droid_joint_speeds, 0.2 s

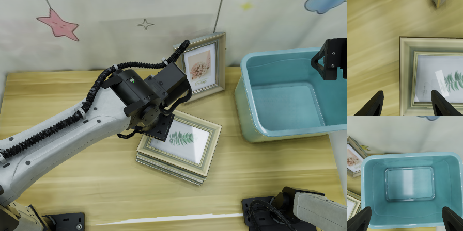R joints -13 77 99 -83 -5 -10, 278 -356 308, 47 -1 -88, -2 -100 1, 94. L joints -52 106 87 -65 -4 -29, 232 25 109, 11 -4 -99, -39 -92 -1, 64. Camera 52 0 708, 32 -6 -95, -8 -100 4

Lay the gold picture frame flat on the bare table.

[0.00, 0.00, 0.00, 0.00, 0.00, 0.00, 0.00, -0.01, 0.02, -0.07, 0.08, 0.03, 0.02, 0.33]
